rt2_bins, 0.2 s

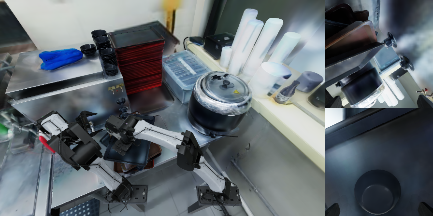R 213 250 128, 14 25 -96, 88 -48 0, 90. L 307 410 194, 65 -58 -50, 75 38 54, 90. Camera -122 64 829, 65 -1 -76, 1 -100 2

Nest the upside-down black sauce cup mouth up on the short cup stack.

0 128 130 123 127 128 127 24 128 128 128 128 129 127 13
